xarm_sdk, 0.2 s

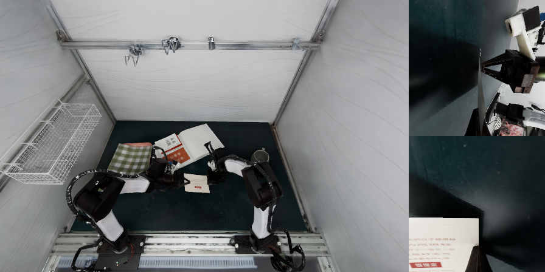R 292 -89 13, -6 46 -88, 11 -88 -47, 0. L 274 24 61, 11 -86 -49, 6 -49 87, 0. Camera -106 -63 915, 63 0 -78, 0 -100 0
right.set_servo_cartesian([292.2, -89.0, 13.0, -152.2, 0.0, 7.0])
right.set_gripper_position(0)
left.set_servo_cartesian([274.2, 24.2, 61.3, 119.3, 0.0, 7.5])
left.set_gripper_position(2)

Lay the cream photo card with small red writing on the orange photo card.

right.set_servo_cartesian([289.2, -94.9, 21.6, -151.6, 0.4, 7.5])
left.set_servo_cartesian([273.1, 28.1, 59.8, 112.9, -0.4, 7.6])
left.set_gripper_position(0)
